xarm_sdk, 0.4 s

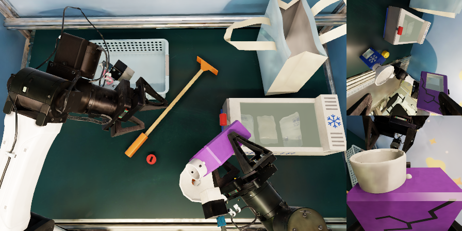R 231 -98 353, 82 57 0, 25 -36 90, 80. L 312 56 330, -4 -79 -62, 27 -60 75, 92. Camera 150 -1 853, 29 1 -96, 0 -100 -1
right.set_servo_cartesian([231.4, -97.8, 352.7, 90.0, -25.7, 124.8])
right.set_gripper_position(736)
left.set_servo_cartesian([312.1, 56.2, 329.9, 129.4, 13.8, 8.3])
left.set_gripper_position(847)

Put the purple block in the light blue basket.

right.set_servo_cartesian([231.1, -97.8, 352.9, 90.0, -25.7, 124.9])
right.set_gripper_position(361)
left.set_servo_cartesian([258.1, 18.6, 378.4, 115.0, 18.5, -5.2])
left.set_gripper_position(850)
